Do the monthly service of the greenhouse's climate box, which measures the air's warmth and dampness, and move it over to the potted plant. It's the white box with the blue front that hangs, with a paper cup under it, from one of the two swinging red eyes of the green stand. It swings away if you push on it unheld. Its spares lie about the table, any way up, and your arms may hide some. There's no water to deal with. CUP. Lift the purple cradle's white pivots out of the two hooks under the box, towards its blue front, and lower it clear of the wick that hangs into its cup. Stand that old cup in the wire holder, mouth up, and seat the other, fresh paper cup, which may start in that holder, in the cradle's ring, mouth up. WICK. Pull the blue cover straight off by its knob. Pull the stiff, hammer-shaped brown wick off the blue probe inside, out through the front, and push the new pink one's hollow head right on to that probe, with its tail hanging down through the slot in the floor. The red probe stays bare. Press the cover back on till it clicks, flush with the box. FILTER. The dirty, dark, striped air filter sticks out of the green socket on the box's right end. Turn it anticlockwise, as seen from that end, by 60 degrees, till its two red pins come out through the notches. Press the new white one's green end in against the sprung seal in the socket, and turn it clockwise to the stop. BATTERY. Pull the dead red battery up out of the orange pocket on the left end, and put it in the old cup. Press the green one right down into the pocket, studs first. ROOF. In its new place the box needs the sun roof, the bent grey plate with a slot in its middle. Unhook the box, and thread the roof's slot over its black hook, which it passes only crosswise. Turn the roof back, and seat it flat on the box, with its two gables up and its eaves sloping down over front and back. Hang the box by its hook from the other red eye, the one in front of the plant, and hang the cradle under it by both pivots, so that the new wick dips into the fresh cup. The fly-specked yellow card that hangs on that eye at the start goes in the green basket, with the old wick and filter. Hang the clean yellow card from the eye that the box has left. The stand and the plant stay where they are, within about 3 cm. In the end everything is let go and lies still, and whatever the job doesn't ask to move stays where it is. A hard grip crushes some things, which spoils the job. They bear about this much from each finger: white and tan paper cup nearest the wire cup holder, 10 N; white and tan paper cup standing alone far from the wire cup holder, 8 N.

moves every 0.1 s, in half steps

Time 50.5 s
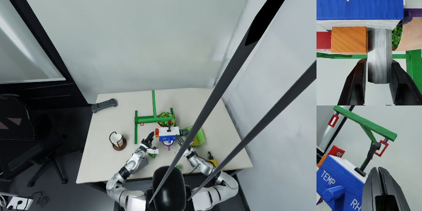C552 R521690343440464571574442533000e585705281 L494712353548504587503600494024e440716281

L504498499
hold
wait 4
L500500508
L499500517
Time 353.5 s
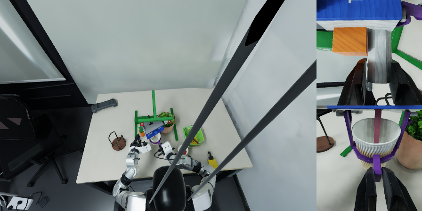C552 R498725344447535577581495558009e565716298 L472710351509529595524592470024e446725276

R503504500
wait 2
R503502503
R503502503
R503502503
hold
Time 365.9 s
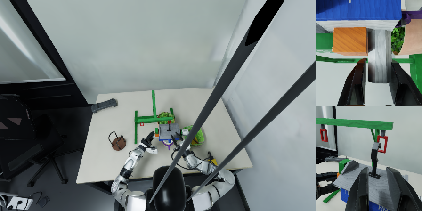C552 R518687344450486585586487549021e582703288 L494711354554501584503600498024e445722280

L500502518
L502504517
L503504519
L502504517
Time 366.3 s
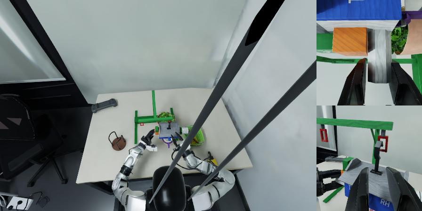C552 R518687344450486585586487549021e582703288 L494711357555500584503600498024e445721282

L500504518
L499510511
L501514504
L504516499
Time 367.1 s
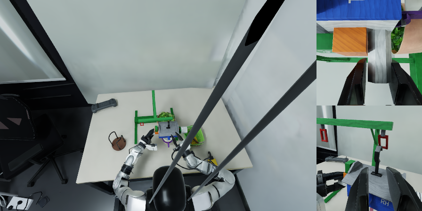C552 R518687344450486585586487549021e582703288 L494714359554500584504600497024e446721283

L503510497
L503506497
L503506497
L503506497
L503506497
L503504497
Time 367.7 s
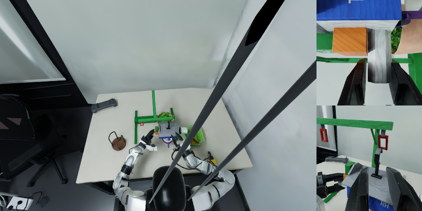C552 R518687344450486585586487549021e582703288 L494715359555501584503600497024e446722283

hold
hold
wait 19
L500492500
L499486499
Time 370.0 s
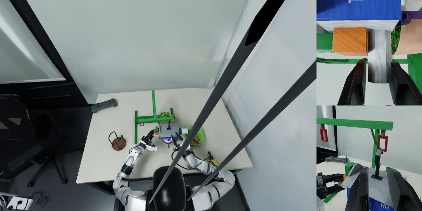C552 R518687344450486585586487549021e582703288 L495715359555501583502600497024e446722283

L499478499
L494472500
L494478503
L494484503
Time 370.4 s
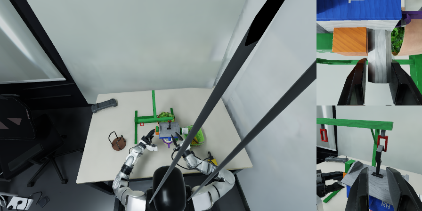C552 R518687344450486585586487549021e582703288 L495713358556502583502600497024e446721283

L497490497
L500490492
L500492492
L498494491
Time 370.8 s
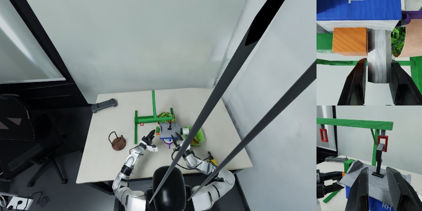C552 R518687344450486585586487549021e582703288 L496712357556501583503600497024e446722282

L498496489
L498496491
L497496497
L494498503
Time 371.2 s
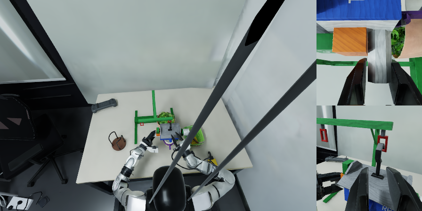C552 R518687344450486585586487549021e582703288 L496711355556501583503600497024e446722281

L494498503
L496498501
hold
hold
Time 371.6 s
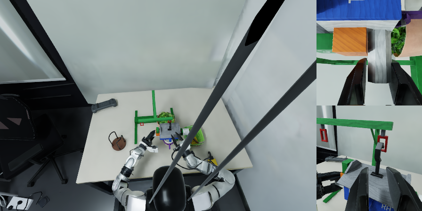C552 R518687344450486585586487549021e582703288 L495711355555501583503600497024e445722281

hold
hold
hold
hold
hold
hold
hold
hold
hold
hold
hold
L497500500
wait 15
L498502507
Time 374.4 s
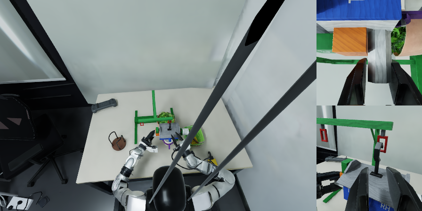C552 R518687344450486585586487549021e582703288 L495711355555501583503600497024e445722281

L496502514
L498500518
L502498520
L502498520
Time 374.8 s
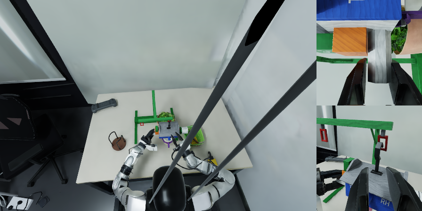C552 R518687344450486585586487549021e582703288 L494711358555501584503600497024e446721283

L502500520
L502506511
L506510503
L506512497
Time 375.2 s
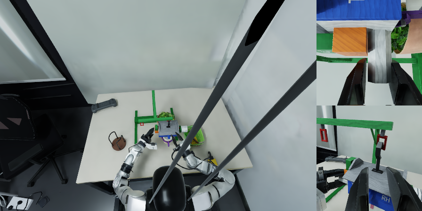C552 R518687344450486585586487549021e582703288 L494712360555500584503600497024e446721284

L506516497
L506518495
L505522493
L503522492
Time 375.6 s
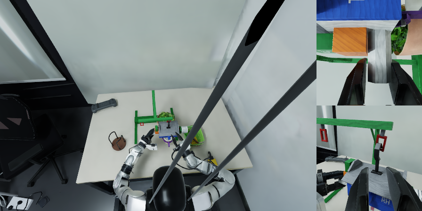C552 R518687344450486585586487549021e582703288 L494713359555498583506600499024e446721284

L503520494497500506490
L503518497497500506490
L501518499495500507490
L501516499494500505490
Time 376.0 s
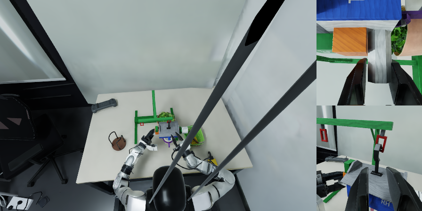C552 R518687344450486585586487549021e582703288 L495713359555497583505600500024e446722283

L501516499494500505490
L501518499494500505490
L501516499496500504490
L500514500496500504490
L500514500
L500512500
L499512501
L499510501
L497510500
L497510500
L497510500
L497510500497498503529
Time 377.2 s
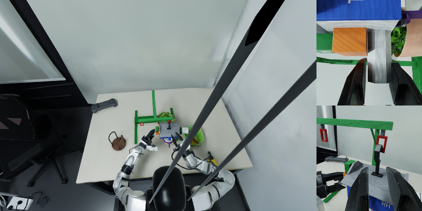C552 R518687344450486585586487549021e582703288 L495714358556498583504600499026e446722283

L497510500497498503529
L497506500499498501523
L501486501504500496506
L501486501504500496500
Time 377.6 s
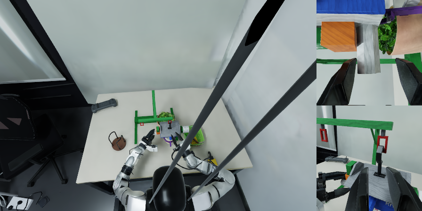C552 R518687344450486585586487549021e582703288 L495717358555502584502600496052e446722283

L501486501
L501490501
L503492500
L503494500
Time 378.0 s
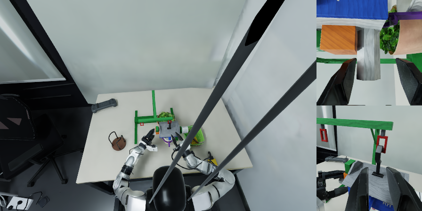C552 R518687344450486585586487549021e582703288 L494716359555501584503600497052e446722283

L503496500
hold
hold
hold
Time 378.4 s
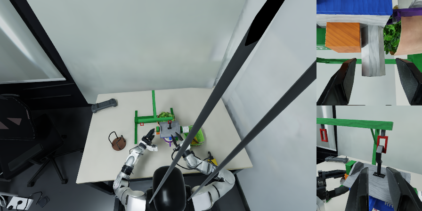C552 R518687344450486585586487549021e582703288 L495715359555500584503600497052e446722283

hold
hold
hold
hold
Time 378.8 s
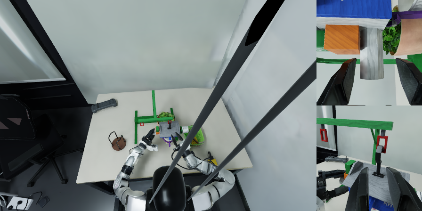C552 R518687344450486585586487549021e582703288 L495715359555500584503600497052e447722283

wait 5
L503494500507496499500
L506488500516490497500
L508488503517490498500
L507494507513492499500
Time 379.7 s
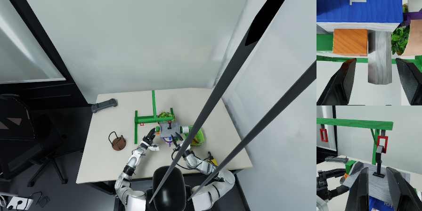C552 R518687344450486585586487549021e582703288 L496713359551493586505600505052e448724283

L504500504506496500500
L501504504
L499500501500498500460
L500502500499500501460
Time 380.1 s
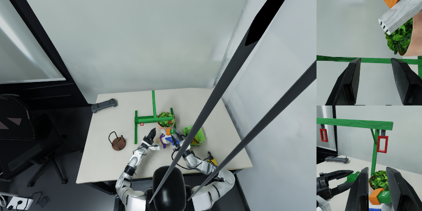C552 R518687344450486585586487549021e582703288 L496713360550491586506600507039e449724283

L500504500499500501461
L501502499500500500480
hold
hold
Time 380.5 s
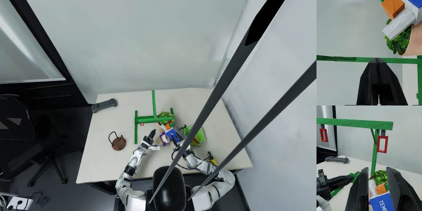C552 R518687344450486585586487549021e582703288 L496713360550492586505600506000e449724283

hold
hold
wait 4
L507504505492500515540
L514504506486502529540
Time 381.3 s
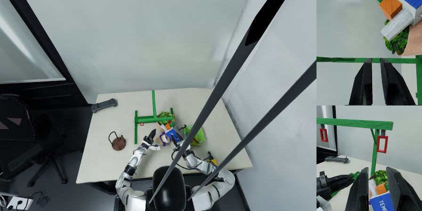C552 R518687344450486585586487549021e582703288 L497713360550496586501600504020e449723284

L518504511481502542540
L515506511479500543520
L515510511479500543507
L512512511479500543500
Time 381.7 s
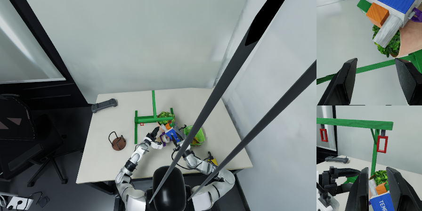C552 R518687344450486585586487549021e582703288 L501714362550518585476597493049e449718290

L511510512478500544500
L509512513478498544500
L506516513478498544500
L508516512477498543500
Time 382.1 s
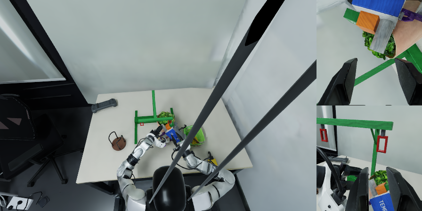C552 R518687344450486585586487549021e582703288 L504716363543540581452586483049e451712297

L502512509483498529500
L502512509485498525500
L502510509484498528500
L505504509486500526500
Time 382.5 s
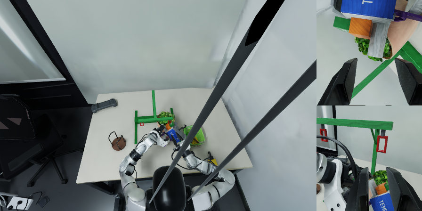C552 R518687344450486585586487549021e582703288 L506717364535553577438575477049e455706302

L504506510483500529500
L504508510481498530500
L505506509484498528500
L497508506489498515500
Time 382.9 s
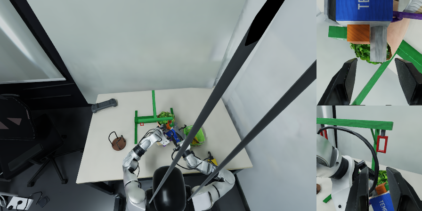C552 R518687344450486585586487549021e582703288 L507718366526564572427562472049e460701305

L493504504494498505500
L494498503
L496494504
L497494503
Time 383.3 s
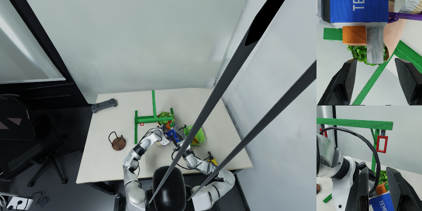C552 R518687344450486585586487549021e582703288 L507719366525566571426560470049e460700306

L497494503
L499496501
hold
hold
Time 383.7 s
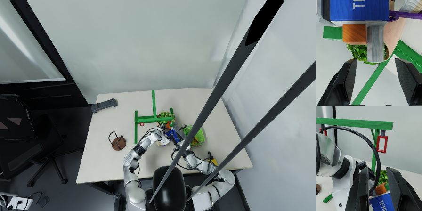C552 R518687344450486585586487549021e582703288 L506719366525566571426560470049e461700306

hold
L502508511
L505516520
L509524525501498501500
L507524523
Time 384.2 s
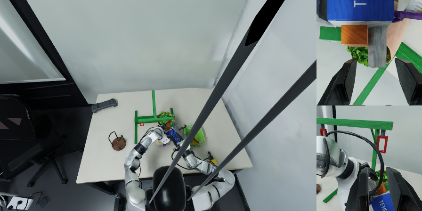C552 R518687344450486585586487549021e582703288 L508721369525566571427561469049e462700307

L505520520
L501512513
L502512509
L504512510
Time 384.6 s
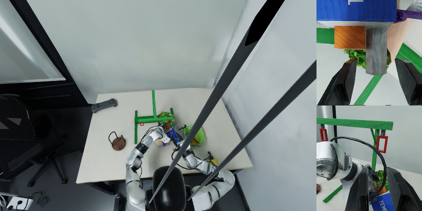C552 R518687344450486585586487549021e582703288 L508723371524566571427561469049e465699307

L506512513
L506512513
L505512512503500503500
L503510506
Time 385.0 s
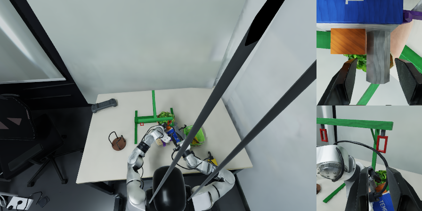C552 R518687344450486585586487549021e582703288 L509725373524566571427561469049e467699308

L500504503
L501502501503502503460
L501502501503502503460
L500502500503500503464
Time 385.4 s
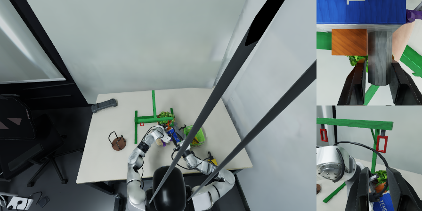C552 R518687344450486585586487549021e582703288 L509725373525565572427561470024e467699308

L499504499500500503477
L500504500500500503477
L500504500499500501477
L500504500
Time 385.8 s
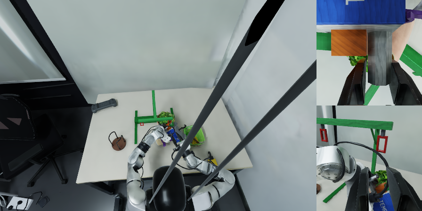C552 R518687344450486585586487549021e582703288 L509725373524565572426561470024e467699308

hold
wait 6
L496494496
L492486491
L491476487
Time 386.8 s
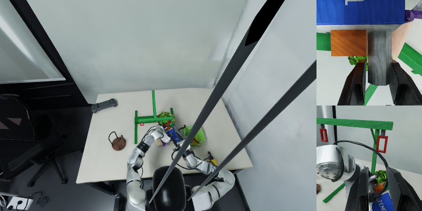C552 R518687344450486585586487549021e582703288 L508724373522566572425559469024e466699307

L492470488
L491468484502500490490
L487464482505498482490
L479466476507494472490
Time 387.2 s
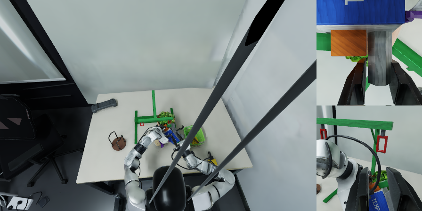C552 R518687344450486585586487549021e582703288 L504722370522566572427560467024e461701306

L473466473509492465490
L470464470509492459490
L470462470511492458490
L475466472514490455490
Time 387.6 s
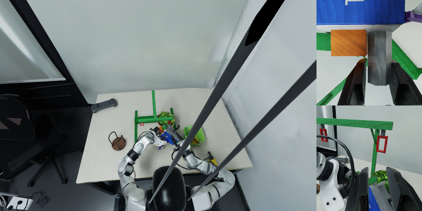C552 R518687344450486585586487549021e582703288 L497721364529560574442573464024e452707299

L479466473518490451490
L483468475520490450490
L483468475521488451490
L484468477524488452490
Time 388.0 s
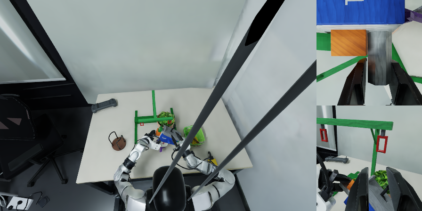C552 R518687344450486585586487549021e582703288 L494721359537547580465587465024e447715291

L486470478524488454490
L491468487520492468490
L496472490523494471490
L502478490524496473490
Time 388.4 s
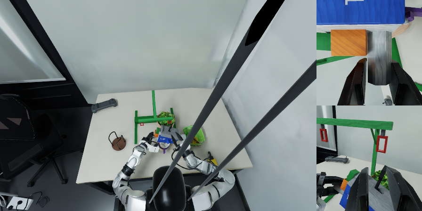C552 R518687344450486585586487549021e582703288 L492721356540534585484594470024e446721284

L502486487521496473490
L502478493518498481490
L502478493519498483490
L503484492519498483490
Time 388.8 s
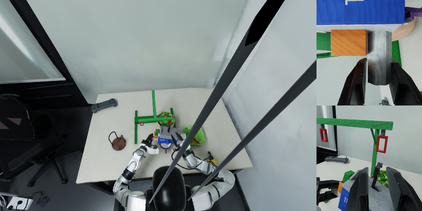C552 R518687344450486585586487549021e582703288 L492721354541524588494597476024e447725279

L505490488521498478490
L505486490521498478490
L505482493516498485490
L503482497512500492490
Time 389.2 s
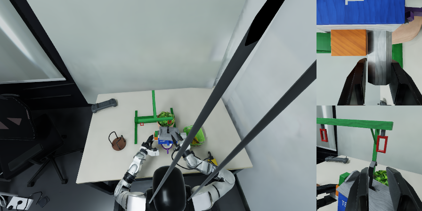C552 R518687344450486585586487549021e582703288 L493722353541514590503599483024e448727275

L499484499507500496490
L501486499506500495490
L500486497504500496490
L499486499504500496490
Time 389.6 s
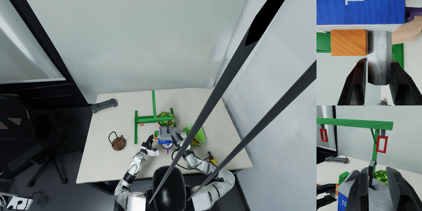C552 R518687344450486585586487549021e582703288 L492721353541513590504599484024e448727275

L501488499
L501490499
L501494499
L501496499
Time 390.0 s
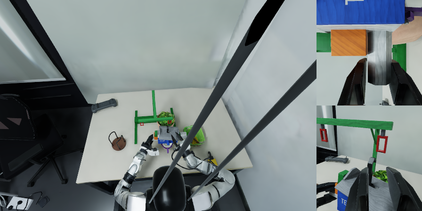C552 R518687344450486585586487549021e582703288 L492720353541511591505599486024e448727275

hold
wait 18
R497510506490504501500 L472500487501486501490
R495520512479510500500 L445498475501474501490
R492522512479510500500 L445494477503474503490
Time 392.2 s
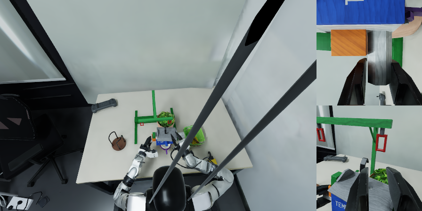C552 R517688345453491588588490547021e581703291 L488721350534512593507599485024e447728271

R494528514475510499500 L440486479507472505490
R495526512475512499500 L445488477507474505490
R495524512476510500500 L442492474504472504490
R494530514473512500500 L464490487506482503490
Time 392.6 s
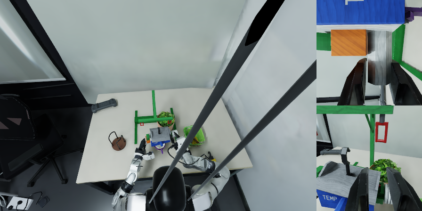C552 R516692347458502591591496542021e577703296 L479720347520511597507599488024e447729265

R492532518467514500500 L485492495504492502490
R489532518467514500500 L496496501
R493532517469514498500 L497498500
R495528512475512499500
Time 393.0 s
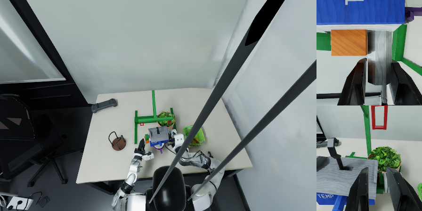C552 R515696350466518592594503534021e572702301 L478719347518510598507599488024e447729264

R497516508483508499500
R497514506486506499500
R495512507486506499500
R491512508484506501500
